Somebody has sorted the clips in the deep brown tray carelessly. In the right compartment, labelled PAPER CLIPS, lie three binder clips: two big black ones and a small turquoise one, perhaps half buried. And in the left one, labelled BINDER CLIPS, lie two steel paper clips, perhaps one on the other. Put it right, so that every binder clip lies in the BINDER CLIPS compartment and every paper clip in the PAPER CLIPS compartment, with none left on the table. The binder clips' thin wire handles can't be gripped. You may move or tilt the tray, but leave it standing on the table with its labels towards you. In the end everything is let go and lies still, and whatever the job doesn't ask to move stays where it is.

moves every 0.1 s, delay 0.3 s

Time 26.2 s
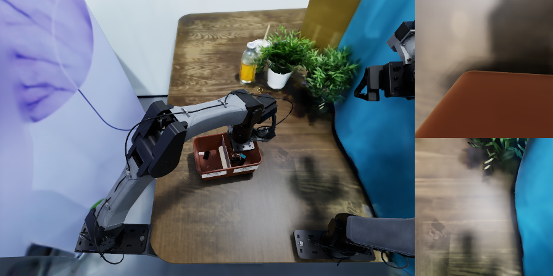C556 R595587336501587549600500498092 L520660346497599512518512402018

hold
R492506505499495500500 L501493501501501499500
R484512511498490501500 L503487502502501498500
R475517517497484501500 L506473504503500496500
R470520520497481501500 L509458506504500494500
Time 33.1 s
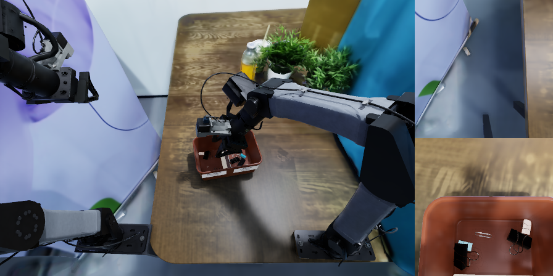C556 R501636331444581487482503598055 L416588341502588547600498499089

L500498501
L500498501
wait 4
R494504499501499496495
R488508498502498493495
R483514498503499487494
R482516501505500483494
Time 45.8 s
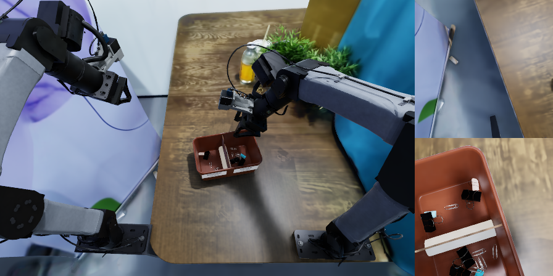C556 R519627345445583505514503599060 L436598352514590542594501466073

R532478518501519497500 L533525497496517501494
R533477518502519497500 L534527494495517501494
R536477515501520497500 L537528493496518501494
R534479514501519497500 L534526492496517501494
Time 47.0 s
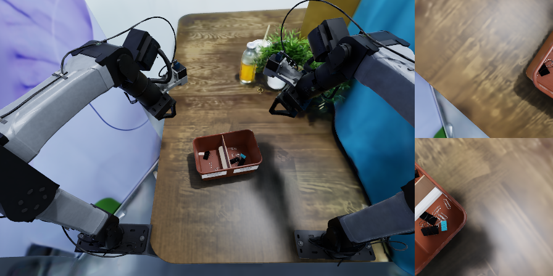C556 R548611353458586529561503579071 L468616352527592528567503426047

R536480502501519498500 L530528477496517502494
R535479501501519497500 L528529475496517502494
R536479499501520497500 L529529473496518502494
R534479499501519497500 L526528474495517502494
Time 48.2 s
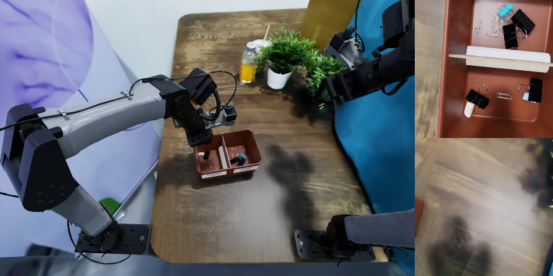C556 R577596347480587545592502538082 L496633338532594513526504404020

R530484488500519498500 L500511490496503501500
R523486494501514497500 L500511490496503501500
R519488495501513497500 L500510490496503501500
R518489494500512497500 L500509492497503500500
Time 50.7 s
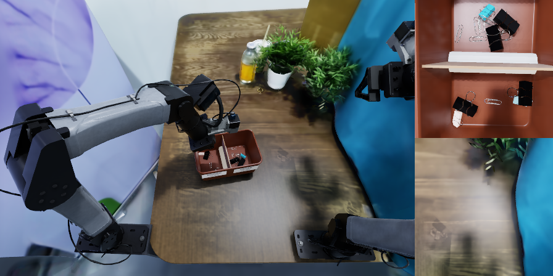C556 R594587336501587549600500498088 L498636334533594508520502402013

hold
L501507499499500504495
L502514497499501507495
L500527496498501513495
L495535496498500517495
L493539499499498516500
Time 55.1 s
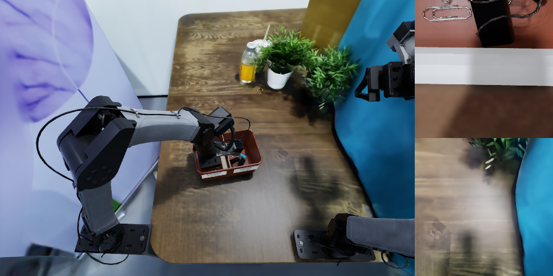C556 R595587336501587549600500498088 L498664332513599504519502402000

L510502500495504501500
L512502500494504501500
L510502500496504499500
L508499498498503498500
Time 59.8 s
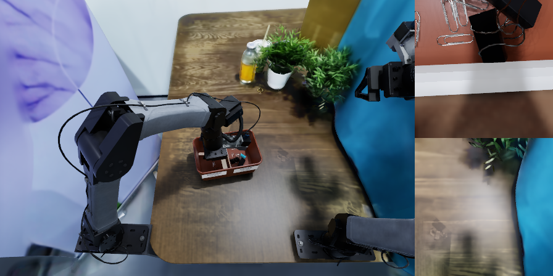C556 R595587336501587549600500498088 L502657334508600497515496401000

L491453496503498491525
L488468493503498487519
L487488492501498486523
L491503493499498487515
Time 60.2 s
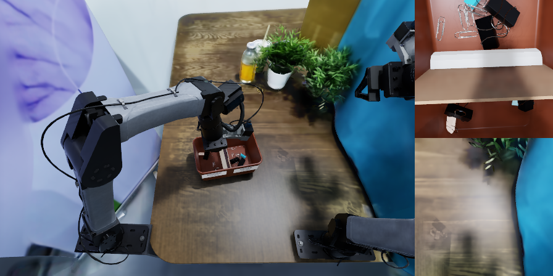C556 R595587336501587549600500498088 L502641334513599501515499401013

L496514492497500491514
L497518490495501494508
L498515492495501496500
L497511494496501498500
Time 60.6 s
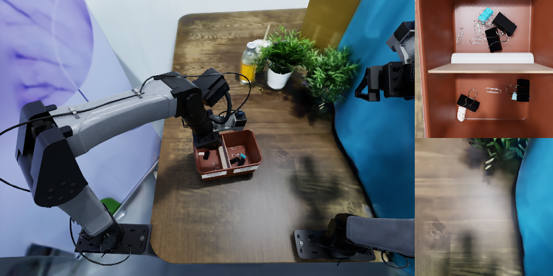C556 R595587336501587549600500498088 L500632334528595509517504402043

L498509496497500499500
L498508497497500499500
L497509497497500499500
L497509497497500499500
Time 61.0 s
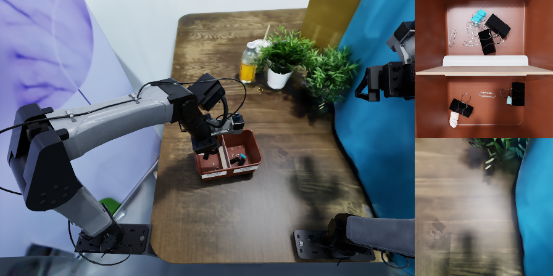C556 R595587336501587549600500498088 L500634333532594508517502402048

L498507497
L500504499
L500502499
hold
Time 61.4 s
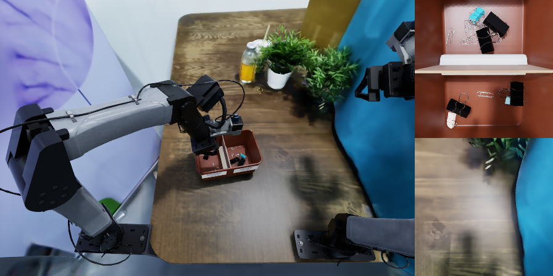C556 R595587336501587549600500498088 L499636332532594507517501402048

hold
hold
hold
L502505501500501503495
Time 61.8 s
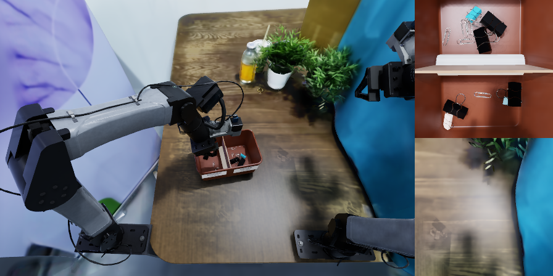C556 R595587336501587549600500498088 L499636332533594505517500402048

L505509501499502506495
L505516501499503511494
L506522502499504516494
L505528502499505520495
L504531502500505522500
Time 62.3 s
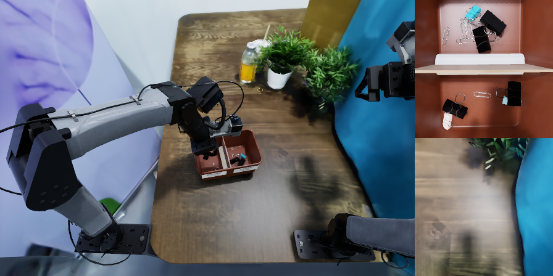C556 R595587336501587549600500498088 L499637332531595504517499402043

L501538502501504519500
L499541502502503516500
L496540500501503514500
L497538501501502510500
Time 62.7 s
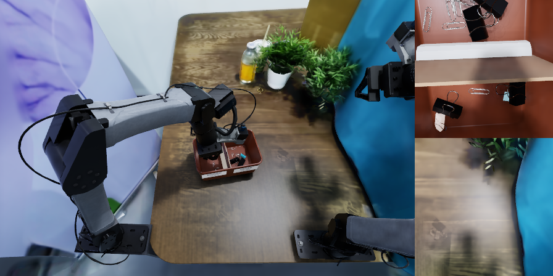C556 R595587336501587549600500498088 L499646331514599498514497401038

L497535500501501508500
L496532498501501507500
L496525497500501506500
L497523497500501506500
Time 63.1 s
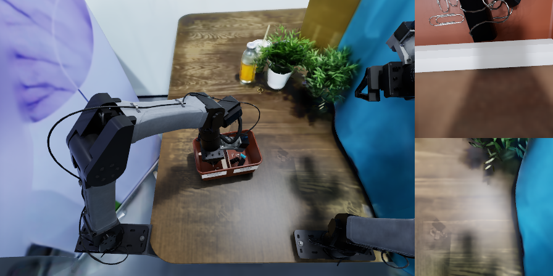C556 R595587336501587549600500498088 L499656332505600499513498401038

L498522498500501505500
L498521497500501505500
L497520496500501505500
L497518497500501505500
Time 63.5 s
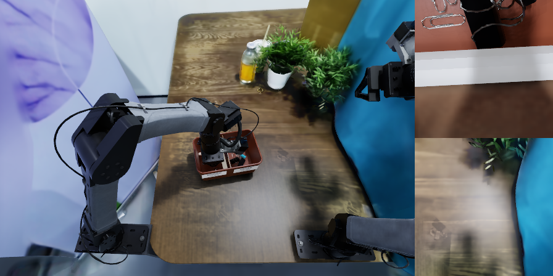C556 R595587336501587549600500498088 L499660333504600500513499401038

L498515497500501505500
L498513497500501505500
L498512497500501505500
L498512497500501505500
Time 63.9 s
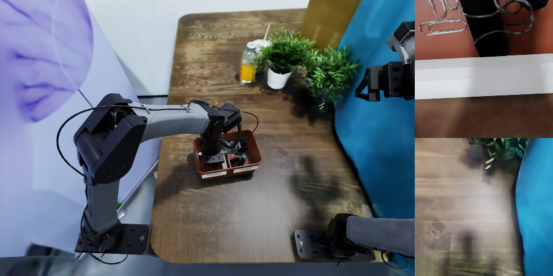C556 R595587336501587549600500498088 L499662333505600500513499401038

L498512497500501504500
L498512497500501504500
L498512497500501505500
L498511497500501505500
L499507498500501503495
L500504498500500502495
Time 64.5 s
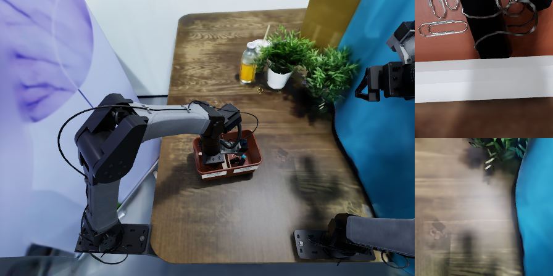C556 R595587336501587549600500498088 L499663333504600500513500401038

L500504499500500501494
L500504500500500501494
L499503500500500501494
L499503501500499501494
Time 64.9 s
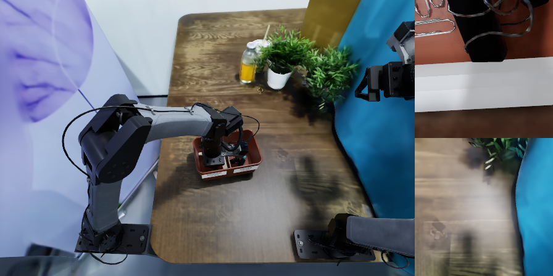C556 R595587336501587549600500498088 L499664332502600500511500401033

L499504502500499501494
L499503502500499500494
L499503502500499500494
L499503502500499501495
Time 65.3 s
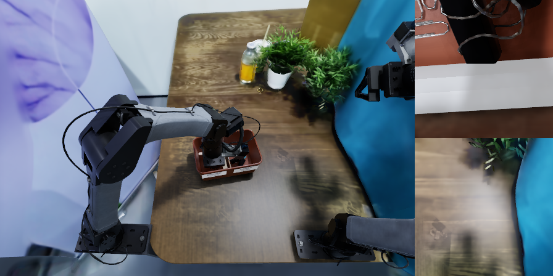C556 R595587336501587549600500498088 L499664332502600500511500401025

L499503502500499501495
L499500502500499500507
L500496503
L500496503
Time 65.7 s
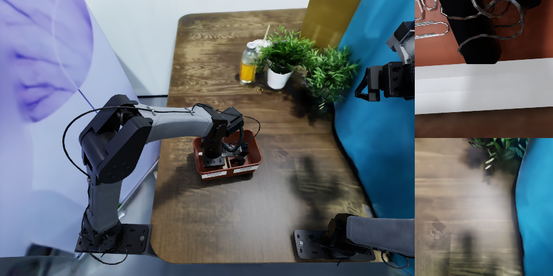C556 R595587336501587549600500498088 L499664332502600500511500401024

L501497503
L501497502
L501496503
L501496503
L500497503
L501497502
L501497502
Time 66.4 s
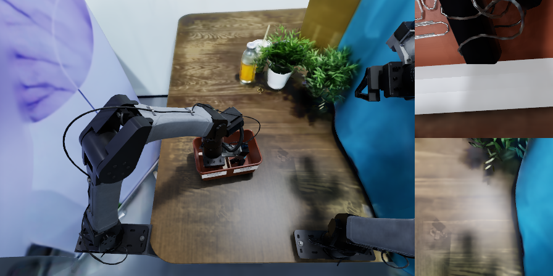C556 R595587336501587549600500498088 L499664332501600500511500401024

L501497502
L501497502
L502497501
L501497501
L502497501
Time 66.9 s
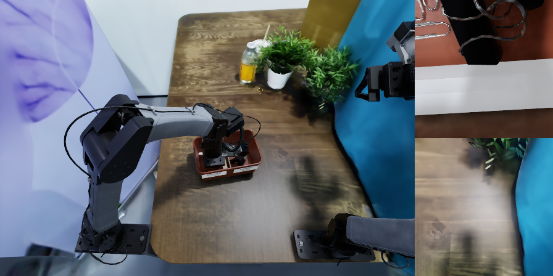C556 R595587336501587549600500498088 L499664332501600500511500401024

L501497501
L501497501
L501498500
L501498500
L501498500
L501498500
L501498500
L501498500
L501498500
L501498500
L501498500
hold
L501488500
L500479500
L502481501
L503485502
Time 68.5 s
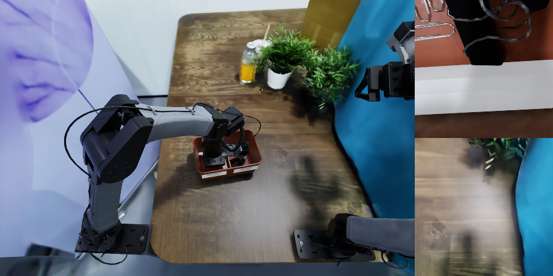C556 R595587336501587549600500498088 L499664332501600500511500401024

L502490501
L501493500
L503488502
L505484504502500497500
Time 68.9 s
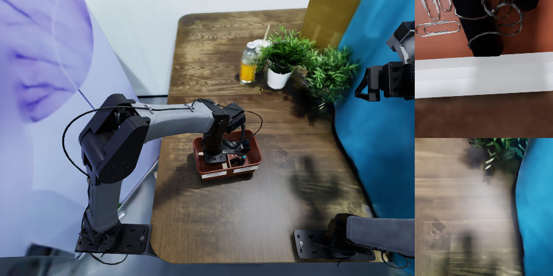C556 R595587336501587549600500498088 L500661333500600500511500401024

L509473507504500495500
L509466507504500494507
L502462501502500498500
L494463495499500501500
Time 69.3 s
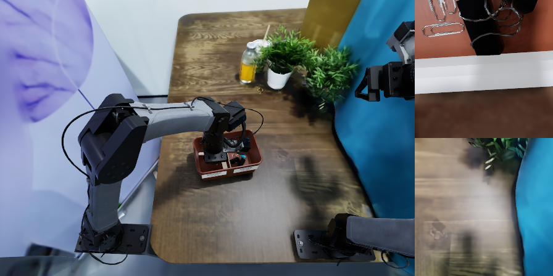C556 R595587336501587549600500498088 L500658333501600501511500401021

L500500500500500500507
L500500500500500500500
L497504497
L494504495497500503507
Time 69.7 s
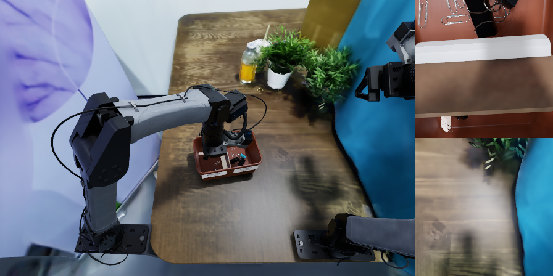C556 R595587336501587549600500498088 L500648333501600501511501401018

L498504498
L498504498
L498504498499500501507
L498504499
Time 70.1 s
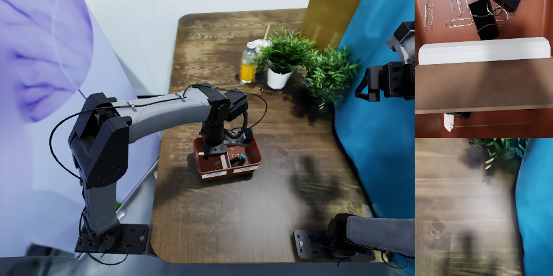C556 R595587336501587549600500498088 L500647333502600501511501401014

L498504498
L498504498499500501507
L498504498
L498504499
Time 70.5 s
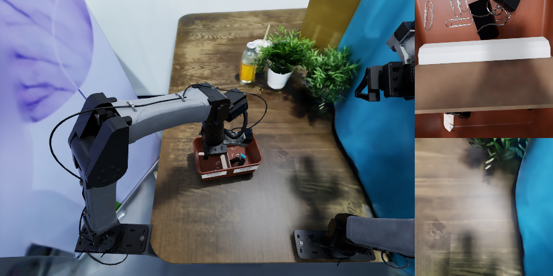C556 R595587336501587549600500498088 L500647333502600501511501401011

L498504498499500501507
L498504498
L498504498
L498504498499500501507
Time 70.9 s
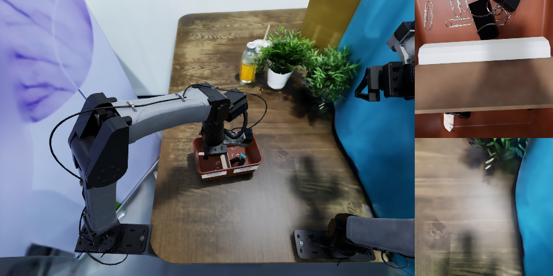C556 R595587336501587549600500498088 L500647333502600501511501401008

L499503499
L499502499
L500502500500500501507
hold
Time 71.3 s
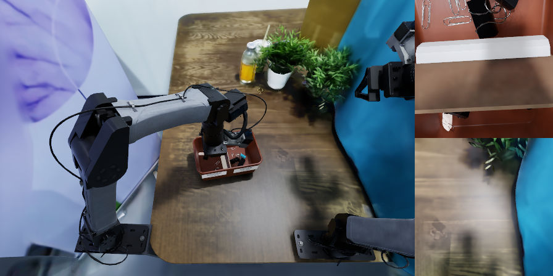C556 R595587336501587549600500498088 L500648333501600501511501401005

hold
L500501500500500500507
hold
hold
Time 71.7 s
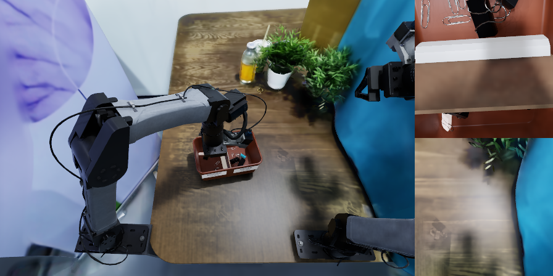C556 R595587336501587549600500498088 L500648333501600501511501401002

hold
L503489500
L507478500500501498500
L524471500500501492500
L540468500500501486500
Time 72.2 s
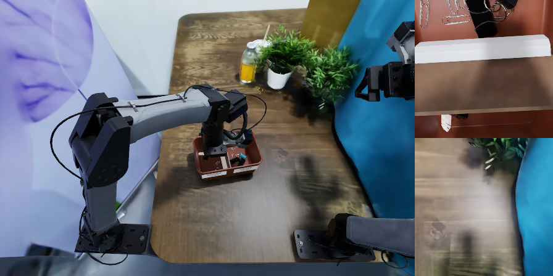C556 R595587336501587549600500498088 L499648332500600500512500401000

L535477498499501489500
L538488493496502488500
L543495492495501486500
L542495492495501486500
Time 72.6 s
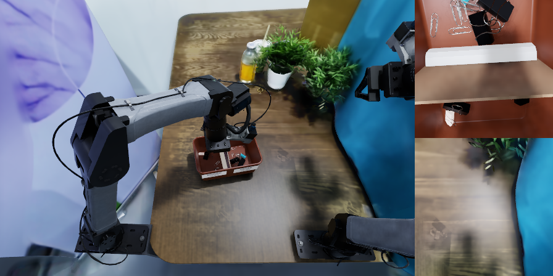C556 R595587336501587549600500498088 L504642333505600499512499401000

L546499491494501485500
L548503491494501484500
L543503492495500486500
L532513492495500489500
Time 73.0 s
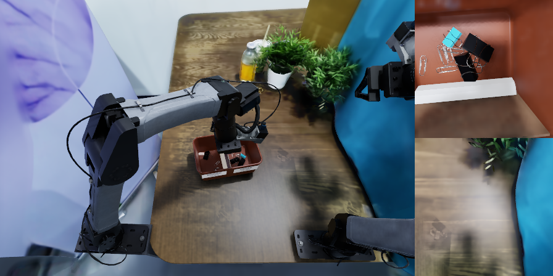C556 R595587336501587549600500498088 L513643331514599494511492401000

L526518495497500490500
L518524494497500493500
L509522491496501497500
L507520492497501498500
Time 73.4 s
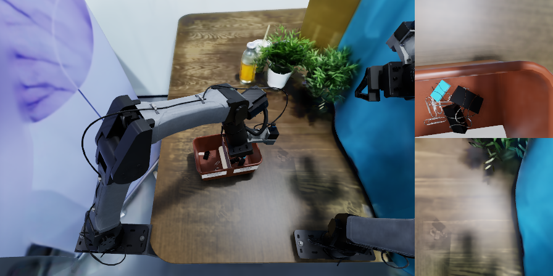C556 R595587336501587549600500498088 L524647330527596491511488401000

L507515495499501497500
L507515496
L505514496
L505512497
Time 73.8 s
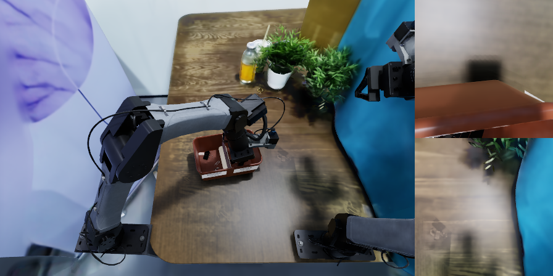C556 R595587336501587549600500498088 L527655330530595489511485402000

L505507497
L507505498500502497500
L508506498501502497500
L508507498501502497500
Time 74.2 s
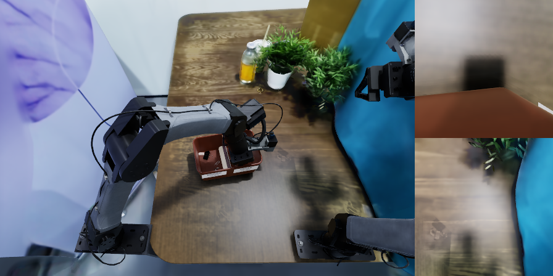C556 R595587336501587549600500498088 L527659330530595489511485402000

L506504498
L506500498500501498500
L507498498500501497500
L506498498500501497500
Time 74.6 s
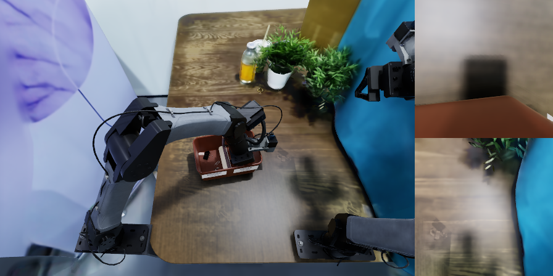C556 R595587336501587549600500498088 L528661330532594490511486402000

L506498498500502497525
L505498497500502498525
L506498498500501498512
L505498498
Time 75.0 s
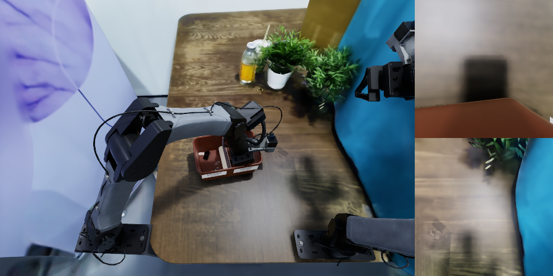C556 R595587336501587549600500498088 L528661331532594490511486402006

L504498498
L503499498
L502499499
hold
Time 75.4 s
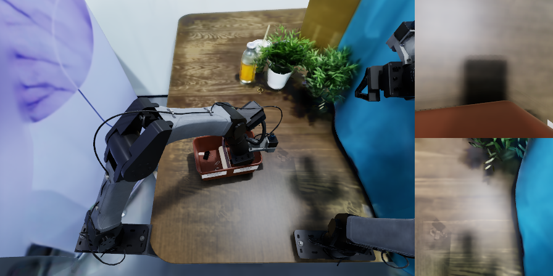C556 R595587336501587549600500498088 L529661330533594490510486402025

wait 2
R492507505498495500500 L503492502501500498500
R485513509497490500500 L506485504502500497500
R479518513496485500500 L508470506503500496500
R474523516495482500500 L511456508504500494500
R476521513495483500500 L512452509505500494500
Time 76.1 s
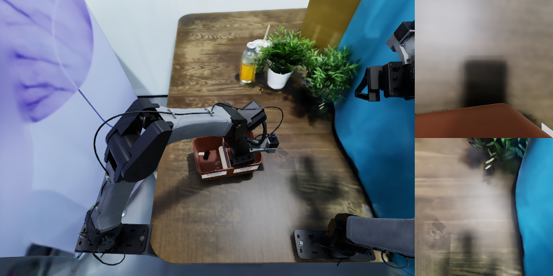C556 R594587337501587549600500499088 L529661330533594489510485402025

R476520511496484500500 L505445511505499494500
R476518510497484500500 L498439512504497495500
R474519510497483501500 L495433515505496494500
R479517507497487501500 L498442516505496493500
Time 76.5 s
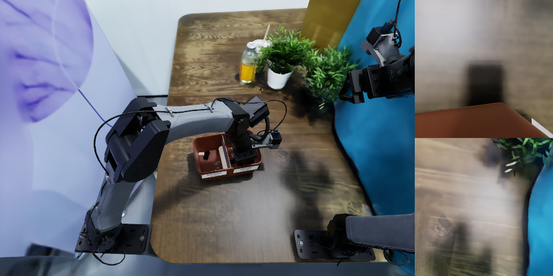C556 R588592341495589545599498514088 L530656331534594489510485402025

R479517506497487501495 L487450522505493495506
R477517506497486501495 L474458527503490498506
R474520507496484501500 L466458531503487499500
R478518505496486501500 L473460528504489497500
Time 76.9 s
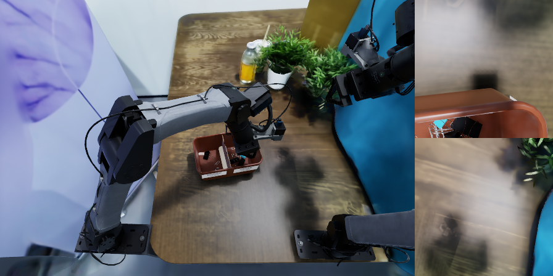C556 R583596344491590543596497527087 L530644331535593491510486402026

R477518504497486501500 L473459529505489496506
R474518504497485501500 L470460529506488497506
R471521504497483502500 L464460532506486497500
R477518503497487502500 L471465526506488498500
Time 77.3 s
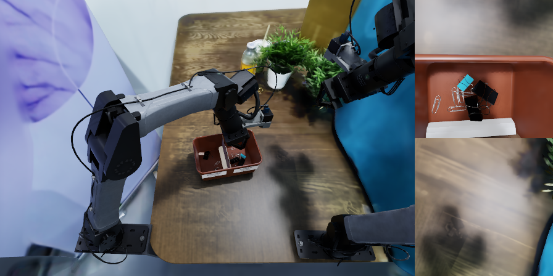C556 R577599346486591539592497539084 L521638337534594492520484403032

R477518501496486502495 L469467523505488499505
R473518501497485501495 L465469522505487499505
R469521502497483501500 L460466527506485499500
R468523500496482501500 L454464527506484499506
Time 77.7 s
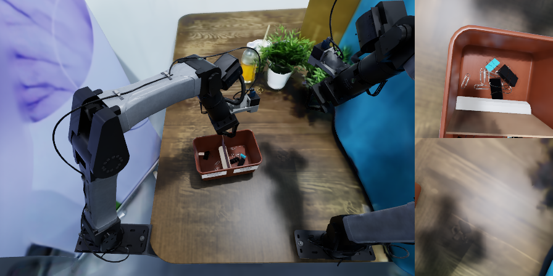C556 R571603348482591536586497550083 L513632344536593497531486406037

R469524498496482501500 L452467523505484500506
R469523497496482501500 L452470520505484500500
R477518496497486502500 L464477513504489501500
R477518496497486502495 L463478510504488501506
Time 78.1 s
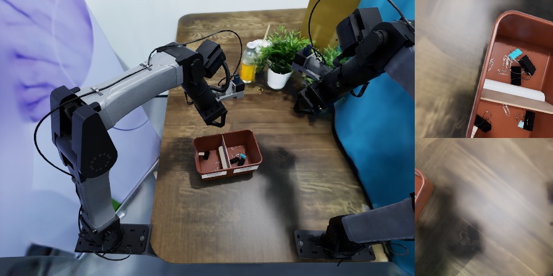C556 R564607349478592532578497563080 L503625351537593505543487410044

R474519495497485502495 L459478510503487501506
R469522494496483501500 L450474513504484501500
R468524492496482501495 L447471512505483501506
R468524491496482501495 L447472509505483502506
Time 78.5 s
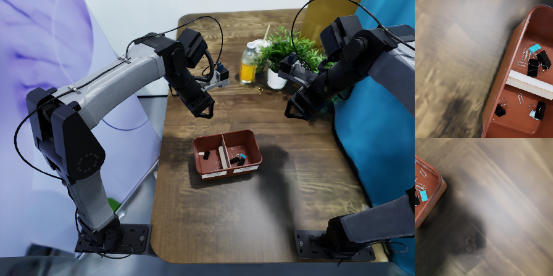C556 R558611349474593528569498573076 L493620355537592510552488416050

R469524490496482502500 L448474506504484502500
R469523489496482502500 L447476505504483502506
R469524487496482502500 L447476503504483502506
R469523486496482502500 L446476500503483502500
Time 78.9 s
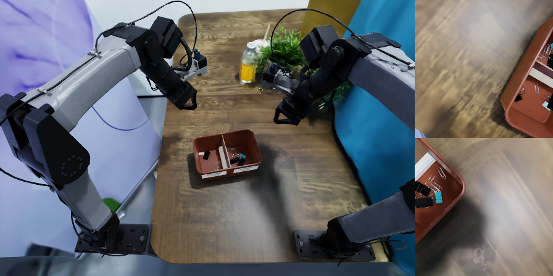C556 R549617348471593521556498583071 L480613359535592518565490424056

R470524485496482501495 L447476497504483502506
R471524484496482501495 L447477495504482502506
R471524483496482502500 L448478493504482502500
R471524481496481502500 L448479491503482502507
